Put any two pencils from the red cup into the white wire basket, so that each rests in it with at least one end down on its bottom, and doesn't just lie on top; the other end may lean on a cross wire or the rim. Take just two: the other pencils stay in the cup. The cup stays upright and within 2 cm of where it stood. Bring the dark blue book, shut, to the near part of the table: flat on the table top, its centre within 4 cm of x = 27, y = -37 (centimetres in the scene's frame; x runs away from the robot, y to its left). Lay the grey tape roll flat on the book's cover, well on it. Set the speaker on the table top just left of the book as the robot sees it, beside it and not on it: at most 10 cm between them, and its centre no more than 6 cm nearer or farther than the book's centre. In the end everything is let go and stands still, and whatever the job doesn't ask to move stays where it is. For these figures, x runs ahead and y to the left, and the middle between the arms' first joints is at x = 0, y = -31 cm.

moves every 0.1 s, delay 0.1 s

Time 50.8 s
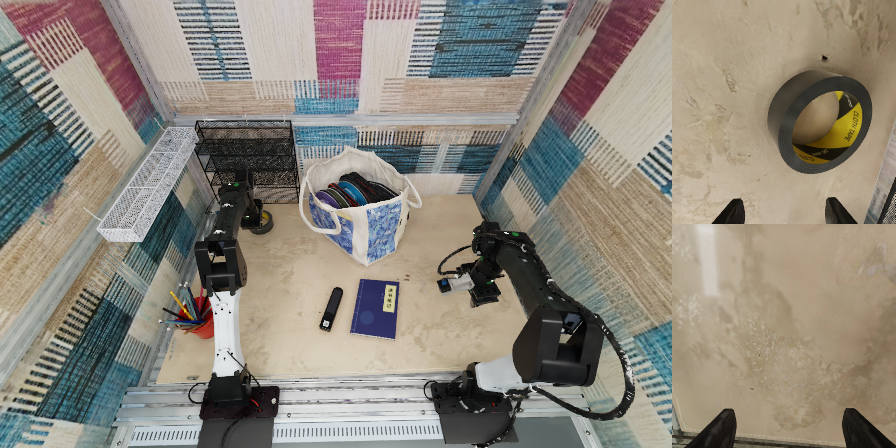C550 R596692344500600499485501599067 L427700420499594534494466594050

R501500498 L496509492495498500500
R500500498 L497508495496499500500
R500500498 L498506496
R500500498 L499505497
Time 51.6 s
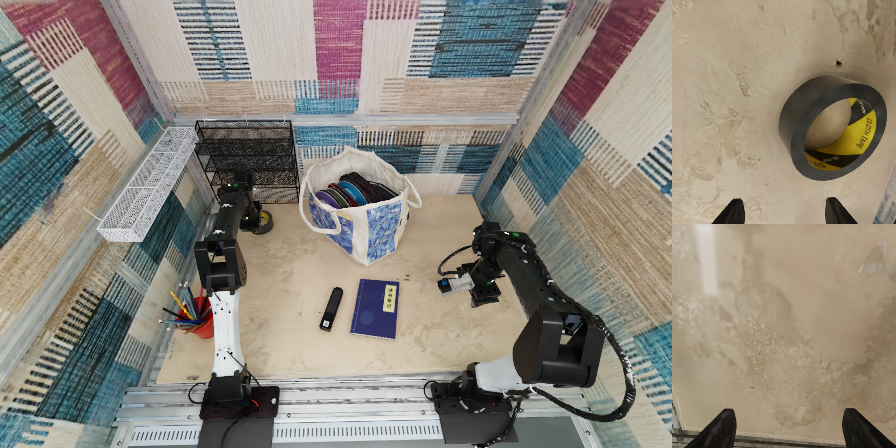C550 R597692344501600499485501599067 L427702418499595531493469595050

L498504498
L498504497
L499504498
L499504497
L499504497
L496508509502499501500
L494512520506499501500
L493525523506499501500
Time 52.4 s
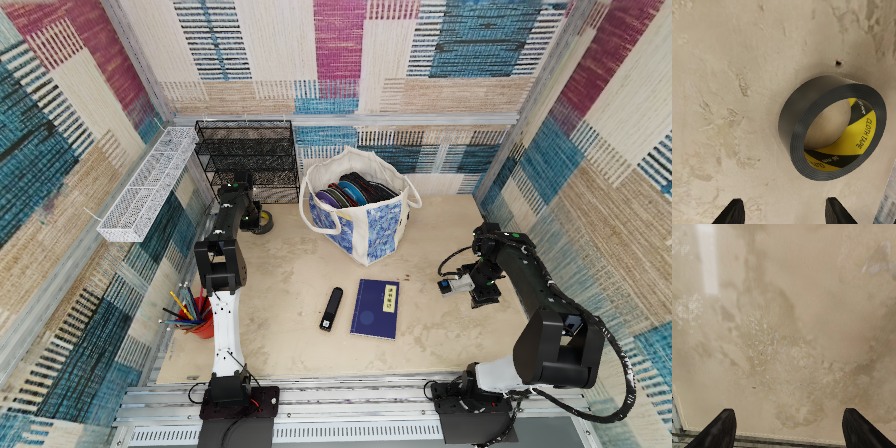C550 R597692343501600499485501599067 L426702419499595532493468595050

L493536522504499501500
L494538515501499500500
L496540509
L497532504498499500500
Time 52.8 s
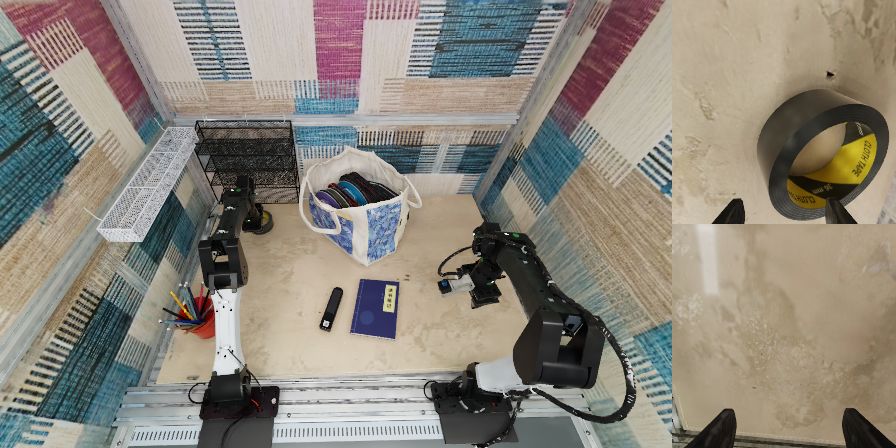C550 R597692343501600499485501599067 L425711425499594535492465593050

L498523502
L498514502
L499509501
L499509500
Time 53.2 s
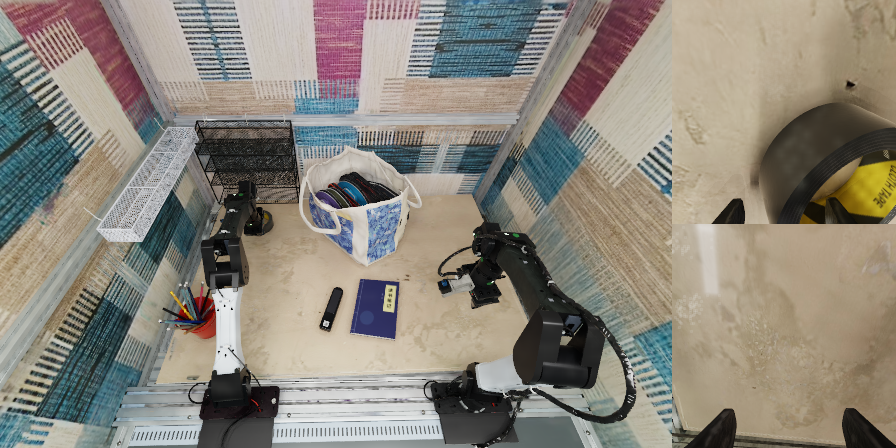C550 R597692343501600499485501599067 L425716426499594535492465593050

L499509498
L499509498497500500491
L499509498497500500491
L499509498497500500482
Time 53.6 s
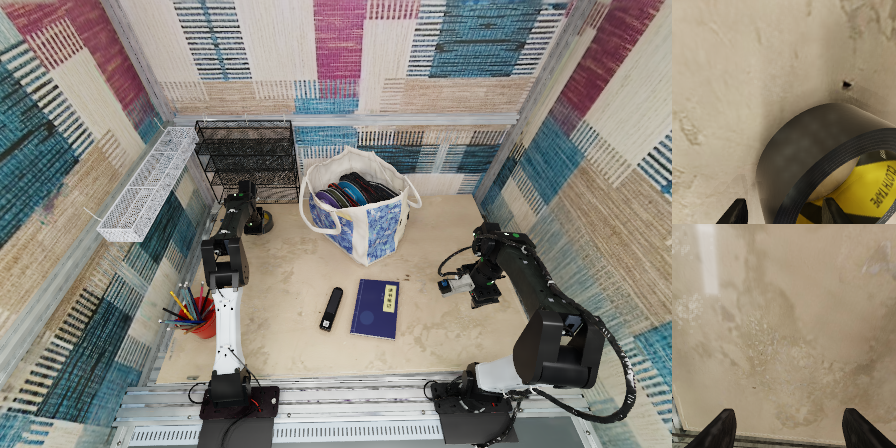C550 R597692343501600499485501599067 L425716426499594535492465593044

L499507496498500500482
L499505497498500500482
L499504497499500500483
L499504497499500500484
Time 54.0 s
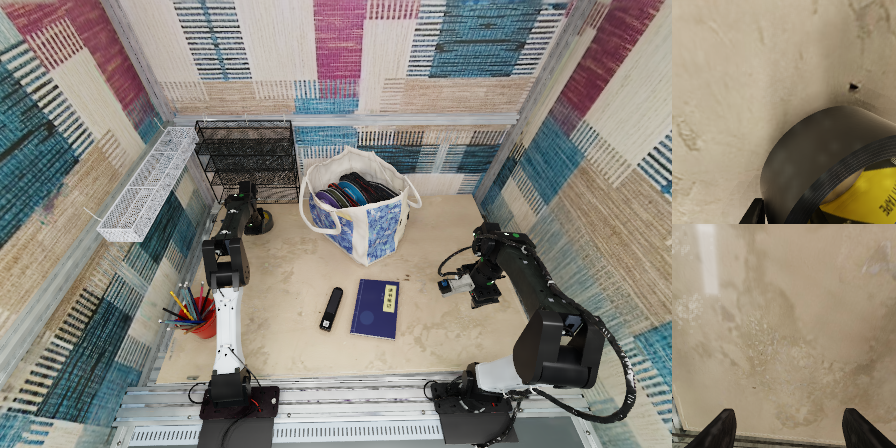C550 R597692343501600499485501599067 L425717426499594534492466594023

L499505497498500501486
L499505497498500501488
L499505497498500501493
L499505497498500501493
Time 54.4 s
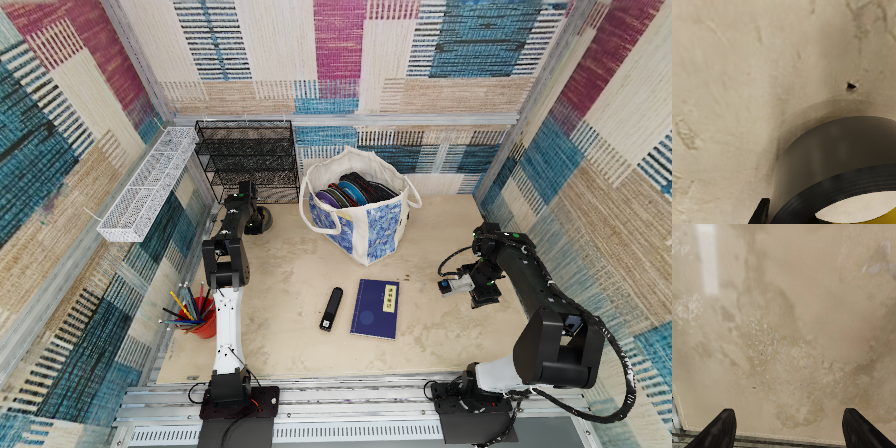C550 R597692343501600499485501599067 L425717427499594535492466593017

L500500489496503501493
L501496482495505501490
L504481468493508502490
L508467456493511502490
